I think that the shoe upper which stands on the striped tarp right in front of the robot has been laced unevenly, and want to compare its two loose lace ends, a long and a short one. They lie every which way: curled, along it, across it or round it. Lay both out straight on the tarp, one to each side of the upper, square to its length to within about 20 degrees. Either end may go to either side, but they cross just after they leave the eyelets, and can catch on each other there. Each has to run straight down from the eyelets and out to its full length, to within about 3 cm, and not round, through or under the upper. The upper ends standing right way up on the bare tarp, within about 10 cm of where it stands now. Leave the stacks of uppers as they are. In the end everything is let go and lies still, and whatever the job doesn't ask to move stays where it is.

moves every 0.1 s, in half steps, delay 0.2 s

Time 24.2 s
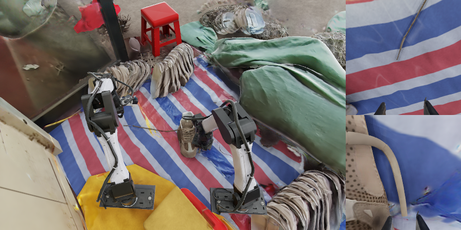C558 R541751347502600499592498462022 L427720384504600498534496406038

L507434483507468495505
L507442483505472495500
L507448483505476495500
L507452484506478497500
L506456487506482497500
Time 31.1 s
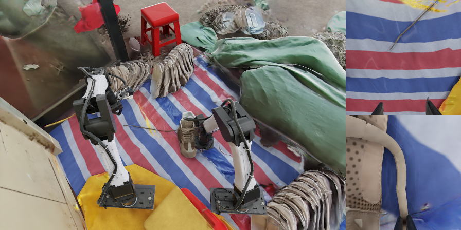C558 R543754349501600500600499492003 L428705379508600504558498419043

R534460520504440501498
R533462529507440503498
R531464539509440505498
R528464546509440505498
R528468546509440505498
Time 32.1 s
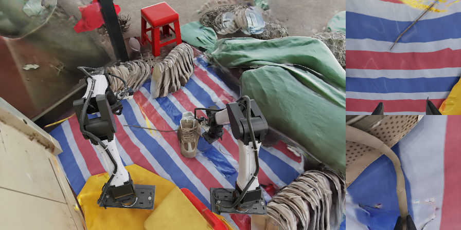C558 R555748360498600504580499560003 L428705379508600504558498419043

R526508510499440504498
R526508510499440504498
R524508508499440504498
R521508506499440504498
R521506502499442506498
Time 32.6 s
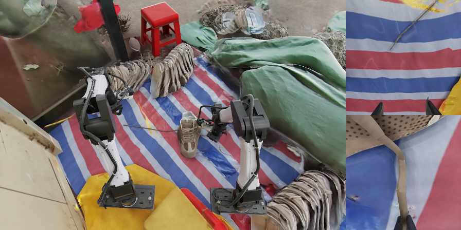C558 R559750363495600504557500582003 L428705379508600504558498419043

R518506501499442506498
R524510500499450506498
R528514499499460504498
R532516496499474504498
R532516498499484504498
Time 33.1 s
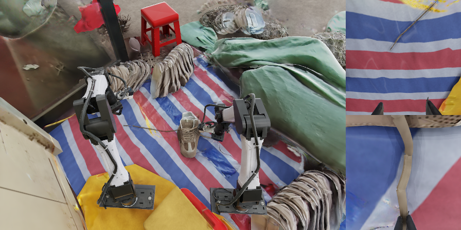C558 R562753364493600501525501597003 L428705379508600504558498419043

R522510498499492504498
R510506500501494504498
R501502504
R500502502
R500502502500500502520
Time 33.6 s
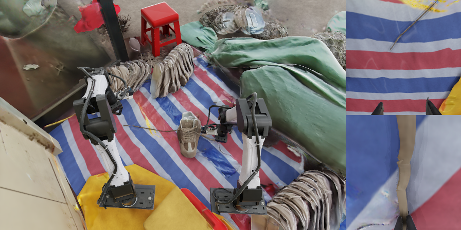C558 R566755363492600499518502598003 L428705379508600504558498419043

R500500502500500502520
R502498502500500502513
R503498504
R503498504
hold
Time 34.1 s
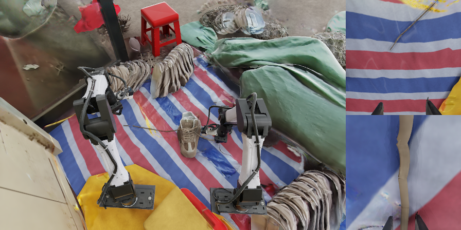C558 R566756363492600499518502598021 L428705379508600504558498419043

R500486500
R500476500
R501440504502500502507
R501406506502500502507
R503366508508510501511
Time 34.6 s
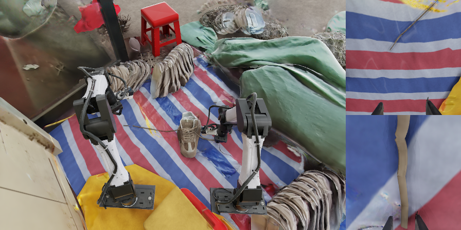C558 R565755361491600496518505598024 L428705379508600504558498419043

R505346503514520500508
R509356482514534500511
R510376456508544499507
R511418449500542500506
R509444460500536500500
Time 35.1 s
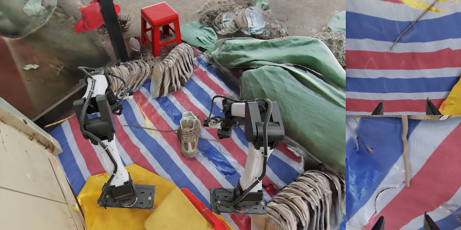C558 R566729359491600502528501596042 L428705379508600504558498419043

R507470472500524500500
R506480479498516500500
R505486483500510500500
R505486485500508500500
R504486487500506500500
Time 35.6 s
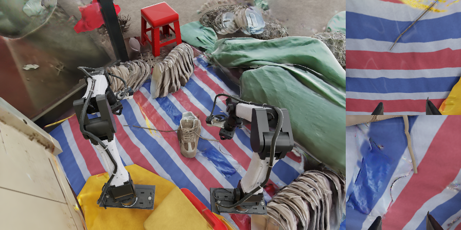C558 R567724356492600502540501592044 L428705379508600504558498419043

R504486489502506500500
R505488491
R503492493
R501498496
hold
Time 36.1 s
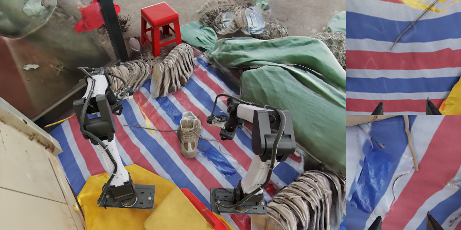C558 R567722354492600503542500591044 L428705379508600504558498419043

hold
hold
hold
hold
hold
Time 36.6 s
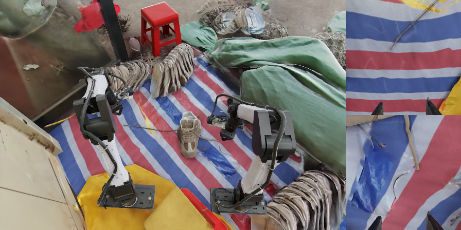C558 R567722354492600503543501590044 L428705379508600504558498419043

hold
hold
hold
hold
hold
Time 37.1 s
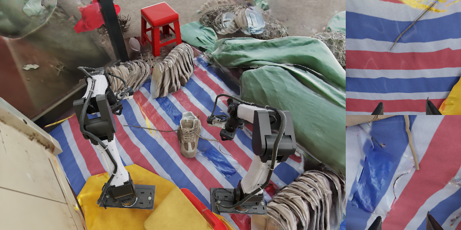C558 R567722354492600503543501590044 L428705379508600504558498419043

hold
hold
hold
hold
hold
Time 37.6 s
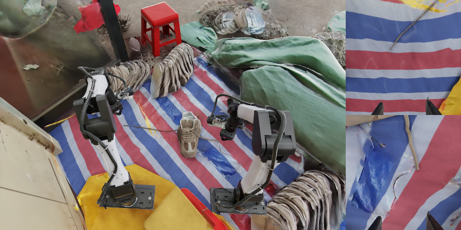C558 R567722354492600503543501590044 L428705379508600504558498419043

done
